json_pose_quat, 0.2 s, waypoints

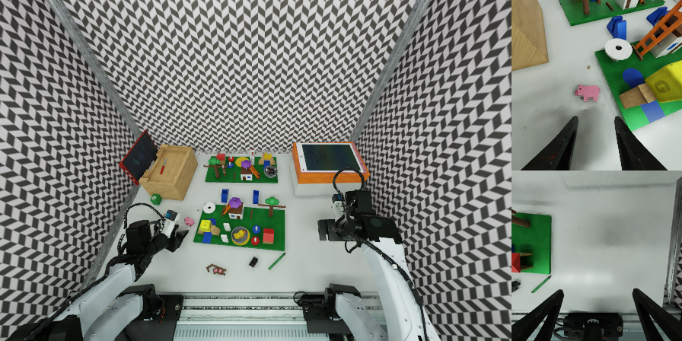R 208 -321 155, 35 0 -94, 0 -100 0, 91. L 256 259 51, 69 -34 -64, -43 -90 2, 47. Camera -47 -54 795, 64 1 -77, 0 -100 -1
{"right": {"position": [0.208, -0.321, 0.155], "rotation": [0.002, 0.984, 0.000, 0.179], "gripper": 0.091}, "left": {"position": [0.256, 0.259, 0.051], "rotation": [0.102, 0.885, -0.196, 0.411], "gripper": 0.047}}

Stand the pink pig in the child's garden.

{"right": {"gripper": 0.090}, "left": {"position": [0.268, 0.266, 0.053], "rotation": [0.082, 0.879, -0.178, 0.435], "gripper": 0.048}}
